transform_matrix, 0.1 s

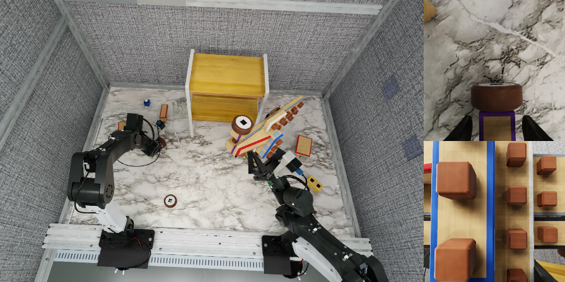R 241 -137 349, 69 54 48, 68 -72 -16, 63. L 386 251 40, 37 -28 -89, -62 -79 0, 52. Camera -91 0 981, 48 0 -88, 4 -100 2
right matrix: -0.259 0.675 0.691 0.241 -0.439 -0.719 0.538 -0.137 0.860 -0.164 0.483 0.349; gripper: 0.063
left matrix: 0.698 -0.616 0.366 0.386 -0.547 -0.788 -0.283 0.251 0.463 -0.003 -0.886 0.040; gripper: 0.052

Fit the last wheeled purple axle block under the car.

right matrix: -0.259 0.676 0.690 0.241 -0.441 -0.719 0.538 -0.137 0.859 -0.165 0.484 0.350; gripper: 0.022
left matrix: 0.704 -0.607 0.367 0.386 -0.538 -0.794 -0.281 0.251 0.462 0.000 -0.887 0.038; gripper: 0.049
